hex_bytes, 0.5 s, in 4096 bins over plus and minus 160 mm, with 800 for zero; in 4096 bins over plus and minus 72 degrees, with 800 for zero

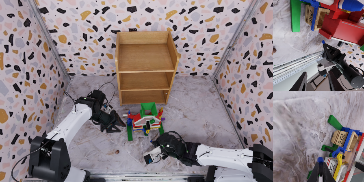R 106 810 315, -49 72 49, -41 -69 60, 5. L -64 711 355, 71 70 -8, 67 -65 35, 36. Camera 883, 1 77 64, 100 -2 0

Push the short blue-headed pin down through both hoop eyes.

B197E67EF6EB883687FFF75589AAAC9347616649D9
